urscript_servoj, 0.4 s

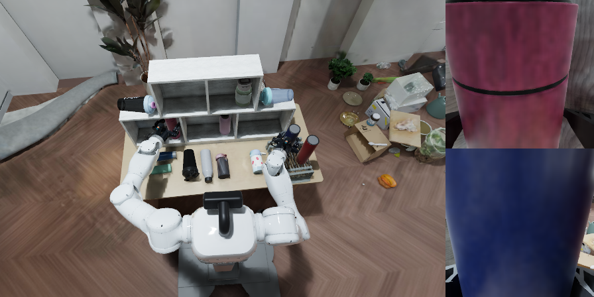R joints -87 -64 83 -106 38 19 -53, 534 -393 214, 80 -56 -21, -58 -82 -3, 63. L joints 39 -42 -24 -60 -67 -8 -13, 679 277 180, 90 -39 -21, -40 -92 -1, 78. Camera -185 7 1361, 50 -2 -87, -3 -100 0
servoj([-1.5131, -1.1200, 1.4422, -1.8579, 0.6685, 0.3372, -0.9334]) # right
rq_move(50) # right
servoj([0.6850, -0.7273, -0.4204, -1.0496, -1.1634, -0.1318, -0.2288]) # left
rq_move(2) # left

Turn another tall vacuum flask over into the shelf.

servoj([-1.5542, -1.1607, 1.4979, -1.9777, 0.7958, 0.3069, -0.8564]) # right
rq_move(183) # right
servoj([0.9008, -0.4732, -0.5478, -1.4487, -1.3464, -0.1280, -0.0827]) # left
rq_move(0) # left
